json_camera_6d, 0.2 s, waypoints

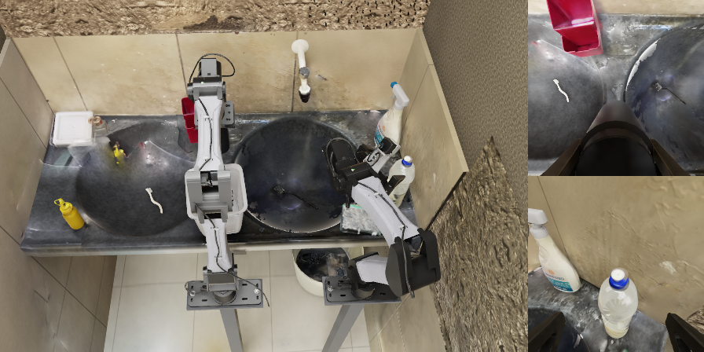R 334 -27 1264, 80 -24 56, 54 69 -48, 92. L -132 -146 1324, -1 22 98, 100 -4 2, 58. Camera 1290, 0 -54 -84
{"right": {"position": [0.334, -0.027, 1.264], "rotation": [0.272, -0.682, -0.679, 0.539, 0.692, -0.480], "gripper": 0.092}, "left": {"position": [-0.132, -0.146, 1.324], "rotation": [-0.044, -0.975, 0.216, 0.999, -0.041, 0.021], "gripper": 0.058}}

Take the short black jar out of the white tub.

{"right": {"position": [0.334, -0.027, 1.264], "rotation": [0.272, -0.682, -0.679, 0.538, 0.693, -0.480], "gripper": 0.092}, "left": {"position": [-0.133, -0.167, 1.366], "rotation": [-0.044, -0.985, 0.167, 0.999, -0.042, 0.019], "gripper": 0.052}}
